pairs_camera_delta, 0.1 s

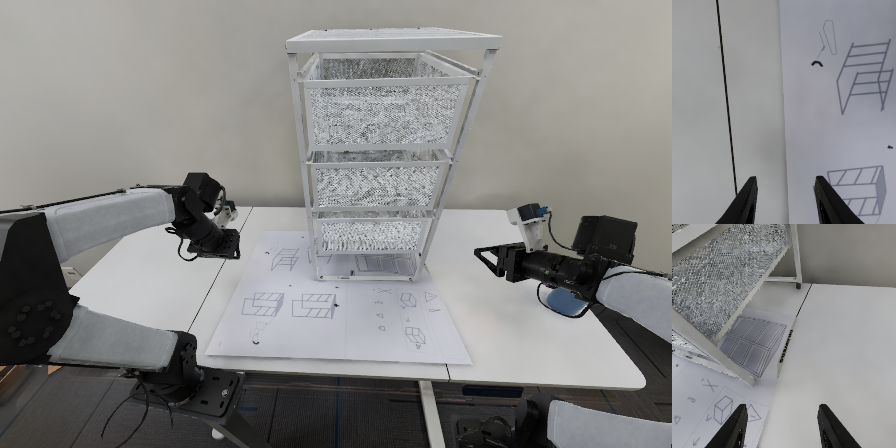R 345 63 564, -39 -15 91, 92 -7 39, 51. L -280 81 649, 6 50 87, 99 5 -10, 43. Camera 582, -2 -77 -64

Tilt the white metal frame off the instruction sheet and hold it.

R: position x=-17 y=-2 z=+12 rotation rx=+11.3 ry=-8.6 rz=-4.8 grip=-1 | L: position x=+4 y=+19 z=+28 rotation rx=+2.4 ry=-1.1 rz=-1.0 grip=-1
